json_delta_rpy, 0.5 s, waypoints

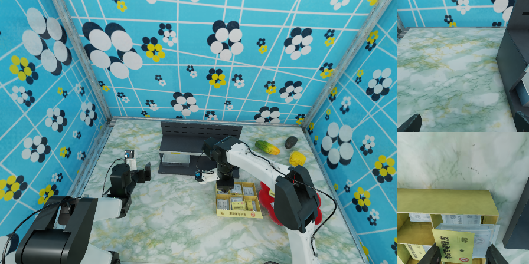R 314 -75 69, -3 -13 -99, 100 0 -3, 43. L 388 304 82, 92 2 -40, 3 -100 1, 93. Camera -51 45 797, 67 0 -74, 3 -100 3

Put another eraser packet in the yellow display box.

{"right": {"position": {"x": -1.3, "y": -1.7, "z": -2.3}, "rotation": {"roll": 0.3, "pitch": 0.1, "yaw": 0.0}, "grip": 0.57}, "left": {"position": {"x": 0.0, "y": -0.2, "z": 0.0}}}
